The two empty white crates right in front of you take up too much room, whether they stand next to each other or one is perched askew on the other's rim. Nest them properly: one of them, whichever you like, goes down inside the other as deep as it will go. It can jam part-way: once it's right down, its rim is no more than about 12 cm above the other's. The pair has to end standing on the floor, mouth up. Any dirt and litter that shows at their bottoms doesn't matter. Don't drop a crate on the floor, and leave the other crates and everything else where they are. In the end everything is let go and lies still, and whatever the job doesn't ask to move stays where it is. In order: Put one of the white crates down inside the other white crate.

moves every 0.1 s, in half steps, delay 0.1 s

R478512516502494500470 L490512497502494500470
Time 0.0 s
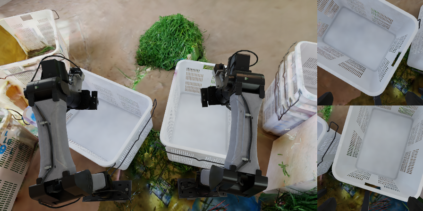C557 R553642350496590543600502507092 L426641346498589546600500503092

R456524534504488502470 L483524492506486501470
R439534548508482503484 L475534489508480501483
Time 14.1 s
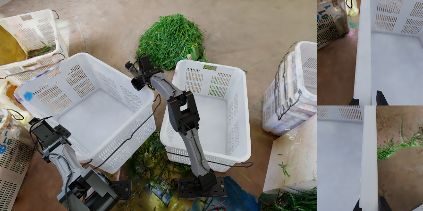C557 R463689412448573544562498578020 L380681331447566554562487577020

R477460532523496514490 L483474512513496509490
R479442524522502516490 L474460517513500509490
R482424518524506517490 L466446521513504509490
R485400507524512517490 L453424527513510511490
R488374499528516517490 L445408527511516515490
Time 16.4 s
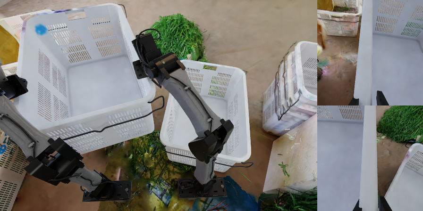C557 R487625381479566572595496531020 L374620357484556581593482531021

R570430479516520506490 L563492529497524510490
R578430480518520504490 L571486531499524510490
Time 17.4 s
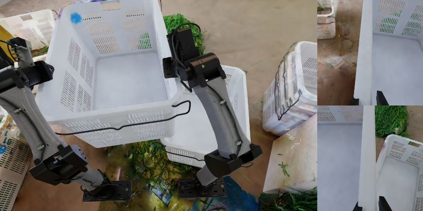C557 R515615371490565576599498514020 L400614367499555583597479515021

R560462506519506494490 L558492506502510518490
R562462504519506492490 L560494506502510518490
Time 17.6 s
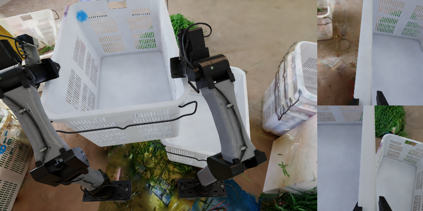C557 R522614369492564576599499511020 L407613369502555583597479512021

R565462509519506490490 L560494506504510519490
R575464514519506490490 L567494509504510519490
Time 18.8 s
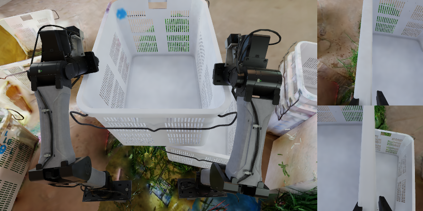C557 R557611357504566575600499496020 L443611374514557581598479498021

R577464538520500480490 L556478520517504514490
R595466538518500478490 L568478525517504512490
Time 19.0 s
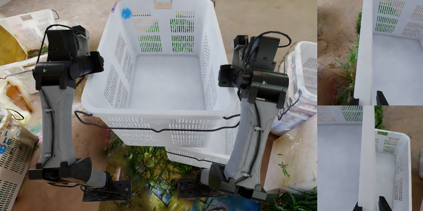C557 R560611356505566575600499495020 L447611374515557581598479497021

R580466542518500478490 L553478528517502512490
R582468545516500478490 L555480534517502512490
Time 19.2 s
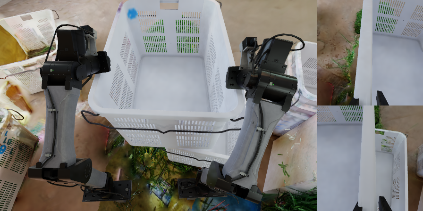C557 R566612354507566575600498493020 L453612374517557580598479494021

R590472545514500477490 L563478537517504510490
R602474545514500479490 L575476538517504510490
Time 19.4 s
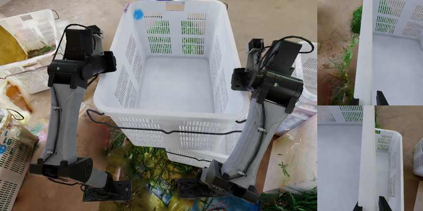C557 R571612352509566574599497490020 L458613375519558579597478492021

R587474551514498479490 L557474536519500510490
R587480555514498481490 L556476538519500510490
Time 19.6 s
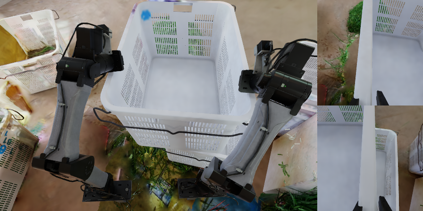C557 R577612350513566574599495487020 L465614377522558578597478489020

R589488555512496485490 L557476536521500510490
R599494552511496487490 L570474539521500510490
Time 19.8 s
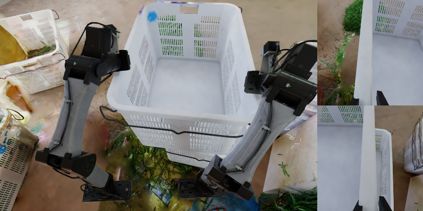C557 R581612349516566573599493485020 L470615379524559577597477488020

R587492555511494487490 L555472536523500510490
R587494555511496487490 L556474542523500510490
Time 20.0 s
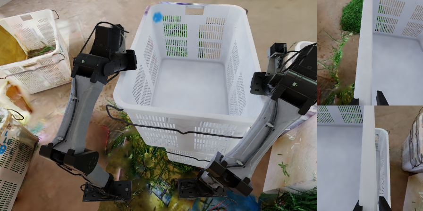C557 R587613348517567572598493483020 L476616380525560576596477485020

R591496556511496487490 L560474542525500509490
R601498557513496489490 L570472545525500509490
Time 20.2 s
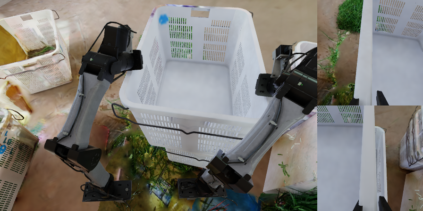C557 R591615348519568571598493481020 L481618382527561575596477484020

R589494557513494489490 L556468542527500509490
R588496561515494487490 L559470548527500507490
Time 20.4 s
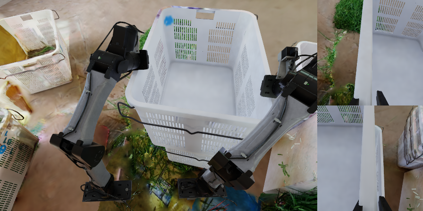C557 R596616347520569570597493479020 L487620384529562573596477482020

R590500563515494489490 L559470550529500507490
R598506566515494489490 L567472555529500507490
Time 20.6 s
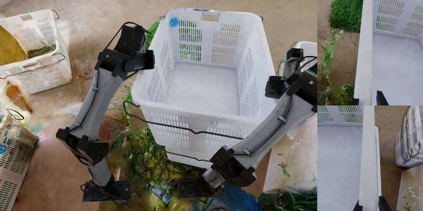C557 R600617347522569569597492477020 L491621386530562572595477480020

R588504567515492489490 L555470550529498507490
R585510571515492489490 L551474551529498507490
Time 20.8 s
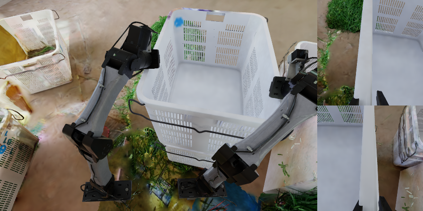C557 R605619348524569569596492475020 L497623389532562572595476478020

R579512572515492489490 L543474551529496507490
R575516574515490491490 L539474550529496509490
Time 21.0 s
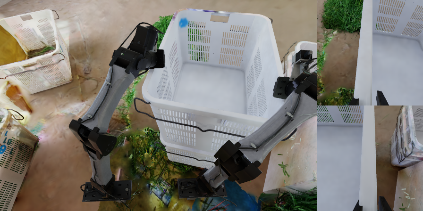C557 R609620349525568569596491473020 L502625391534561571594476477020

R573518576515490491490 L535474548529496509490
R569522573515490493490 L530476543529494509490
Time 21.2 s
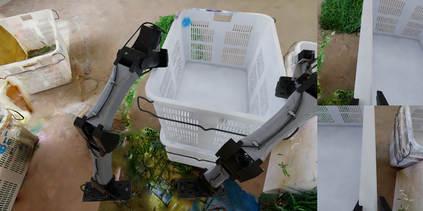C557 R611620350526568569596491473020 L505626393534561571594475476020

R561520571515488493490 L522474538529494511490
R554516566513488493490 L513468531529494511490
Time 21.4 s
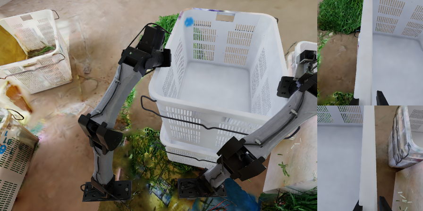C557 R613622351527568569596490472020 L507628395535561571594475476020

R546518563513488493490 L505470527527492511490
R540522560513488493490 L500474524527492511490
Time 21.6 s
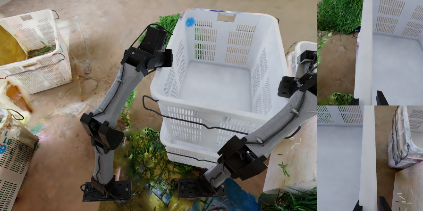C557 R614623351527568569596491472020 L508628395535561572594475476020

R538526558513488495490 L496478522527492511490
R537526554513488493490 L496482522527494511490
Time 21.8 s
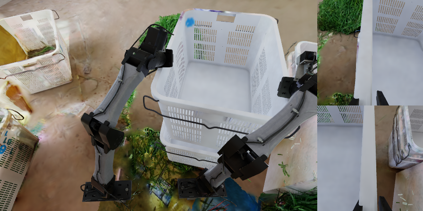C557 R615625352526568569596491473020 L509630396534561572594476476020

R533520550513490491490 L496480520527494509490
R527510547515490491490 L492468515529496509490
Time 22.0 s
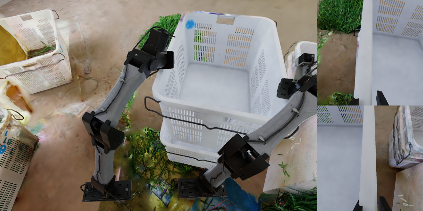C557 R616629353525569568596491473020 L510634396534562571594476476020

R522496544515488491490 L489454511531496509490
R518484544517488492490 L485442509531496507490
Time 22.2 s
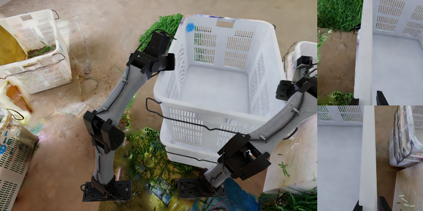C557 R617630353525570567596491473020 L510636396534563570594476477020

R516478544519488490490 L483436508533496507490
R514480542517488492490 L483434506533496509490
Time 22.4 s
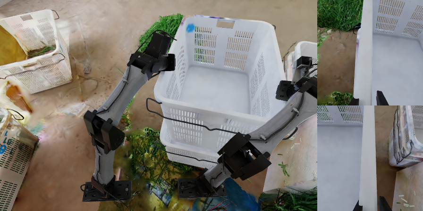C557 R617630353526569567596491473020 L511636397534562570594476476020

R514480542517488492490 L481434506533496509490
R514482542517488492490 L481434506531496509490
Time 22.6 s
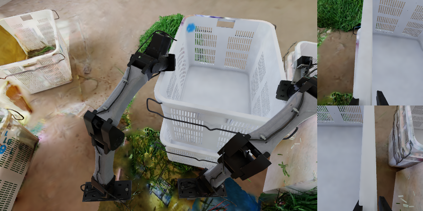C557 R617630353526569568596491473020 L511636397534562571594475476020

R512482539517490492490 L479434508531496509490
R514482538517490492490 L485436513529496509490
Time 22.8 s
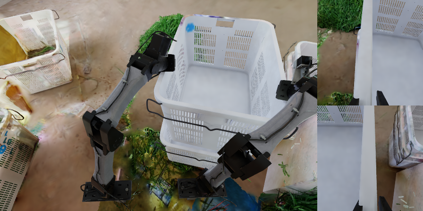C557 R617629354525568569596491474020 L509635396533561572594476477020

R518484536515492491490 L490444515527498507490
R521486530511496489490 L498454520525502507490
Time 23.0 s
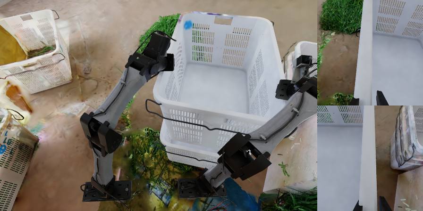C557 R616629355523567571597493476020 L508632395530560574595479478020

R524488525509498489490 L504464521520504504490
R526490521507500489490 L508472521518504500490
